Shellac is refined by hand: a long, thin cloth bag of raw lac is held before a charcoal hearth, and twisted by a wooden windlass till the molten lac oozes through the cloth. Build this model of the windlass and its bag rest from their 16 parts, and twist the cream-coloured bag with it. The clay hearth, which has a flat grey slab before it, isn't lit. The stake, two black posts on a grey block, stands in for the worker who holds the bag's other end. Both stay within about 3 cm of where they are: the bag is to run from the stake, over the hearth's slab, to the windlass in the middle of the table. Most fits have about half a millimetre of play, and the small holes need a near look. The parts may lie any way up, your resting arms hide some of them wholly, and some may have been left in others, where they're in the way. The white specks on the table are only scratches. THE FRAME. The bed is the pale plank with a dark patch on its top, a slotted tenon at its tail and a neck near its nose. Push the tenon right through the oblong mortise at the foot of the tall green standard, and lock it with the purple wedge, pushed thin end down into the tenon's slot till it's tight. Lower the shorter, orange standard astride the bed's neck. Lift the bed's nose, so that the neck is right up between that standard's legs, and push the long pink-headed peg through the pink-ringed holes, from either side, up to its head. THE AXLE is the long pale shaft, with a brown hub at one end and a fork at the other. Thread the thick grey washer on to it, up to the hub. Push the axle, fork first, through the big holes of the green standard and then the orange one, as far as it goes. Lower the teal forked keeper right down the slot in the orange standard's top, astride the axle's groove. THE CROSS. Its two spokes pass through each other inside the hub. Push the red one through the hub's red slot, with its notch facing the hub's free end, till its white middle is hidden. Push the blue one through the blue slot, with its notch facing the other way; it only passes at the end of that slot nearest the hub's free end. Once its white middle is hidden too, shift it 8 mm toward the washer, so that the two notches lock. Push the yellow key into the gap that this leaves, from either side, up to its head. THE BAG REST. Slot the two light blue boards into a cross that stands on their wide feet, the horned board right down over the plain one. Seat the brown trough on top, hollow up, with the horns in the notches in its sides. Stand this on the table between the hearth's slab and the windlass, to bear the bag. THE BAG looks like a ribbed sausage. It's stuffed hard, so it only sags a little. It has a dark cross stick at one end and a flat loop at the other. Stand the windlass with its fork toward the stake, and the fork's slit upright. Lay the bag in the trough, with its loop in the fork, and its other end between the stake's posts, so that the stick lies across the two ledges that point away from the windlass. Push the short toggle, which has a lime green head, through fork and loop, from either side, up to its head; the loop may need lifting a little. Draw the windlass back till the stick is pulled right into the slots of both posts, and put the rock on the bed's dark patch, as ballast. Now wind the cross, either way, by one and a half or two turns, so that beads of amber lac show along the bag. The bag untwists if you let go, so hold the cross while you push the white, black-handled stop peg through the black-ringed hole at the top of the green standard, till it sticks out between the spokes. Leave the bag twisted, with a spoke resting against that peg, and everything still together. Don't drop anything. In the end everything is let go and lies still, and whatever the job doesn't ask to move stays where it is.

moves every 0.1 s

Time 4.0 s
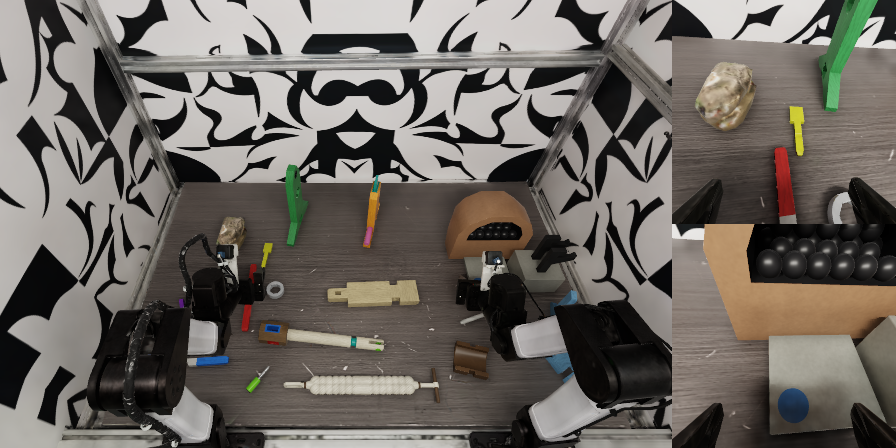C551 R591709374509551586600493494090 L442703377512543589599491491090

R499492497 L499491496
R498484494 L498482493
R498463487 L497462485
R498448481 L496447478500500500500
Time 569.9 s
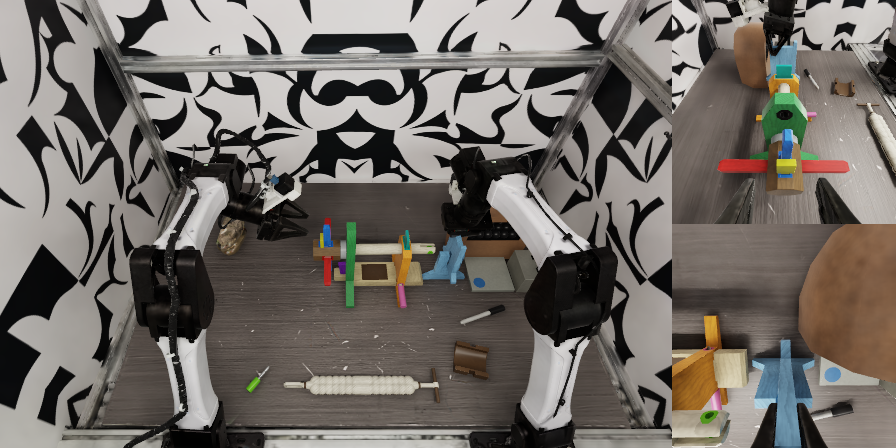C551 R572683388500598521600500501012 L483662379591542502502500400043

hold
hold
hold
hold
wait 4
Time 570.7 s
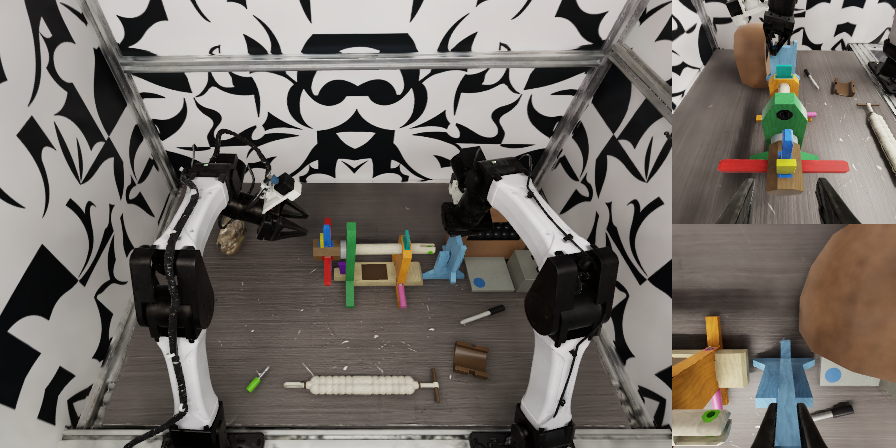C551 R572683388500598521600500501012 L483662379591542502502500400043

R499501499
hold
R499502499
R499502500499499500490
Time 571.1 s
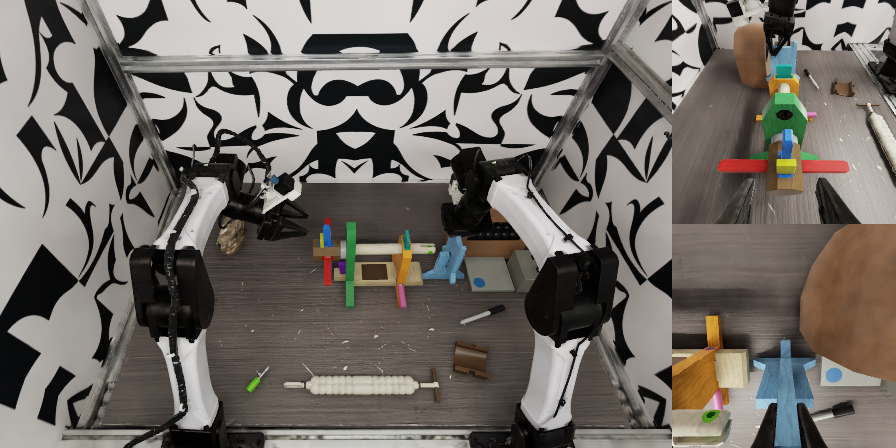C551 R572683388499598521600501501012 L483662379591542502502500400043

R499503500
R499504500
R499505500
R499507500
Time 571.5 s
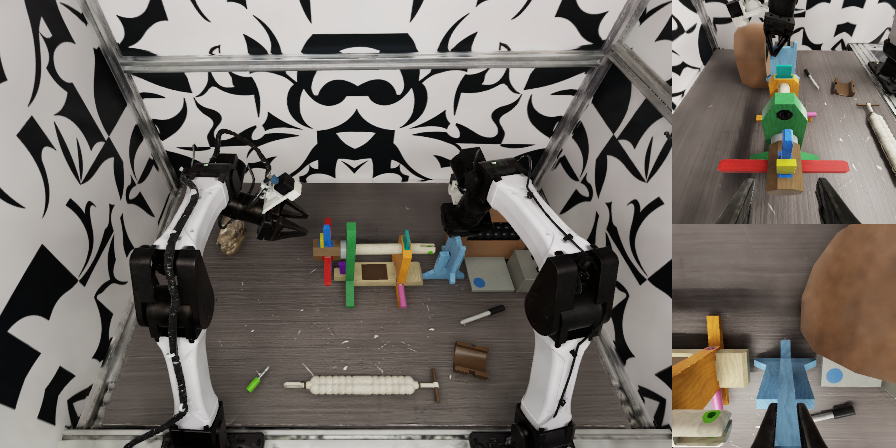C551 R572683388499598521600501502012 L483662379591542502502500400043

R500507500
R500507500
R499506500
R500506500
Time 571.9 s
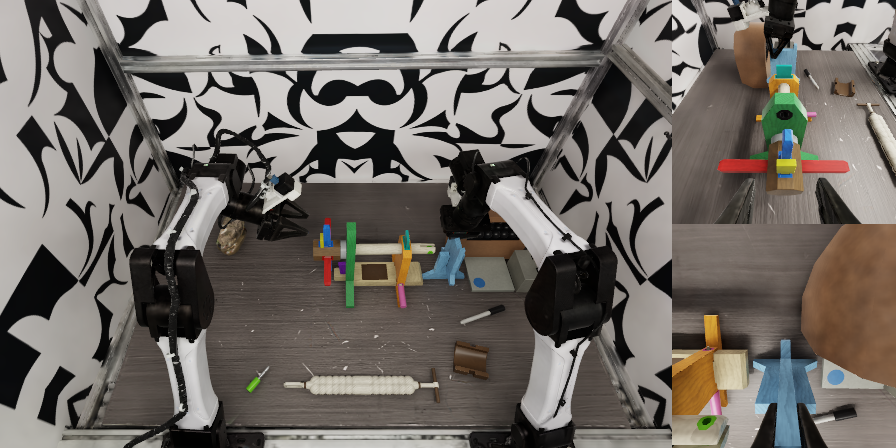C551 R572685388499598521600501502012 L483662379591542502502500400043

R499506500
R500505500
R500504500
R500503500
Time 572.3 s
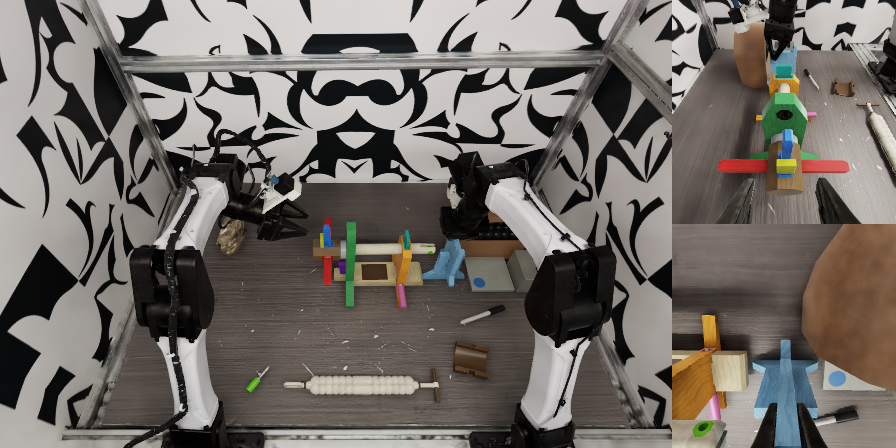C551 R572686388499598520600501502012 L483662379591542502502500400043

hold
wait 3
R500503500
R500506500
R500510500
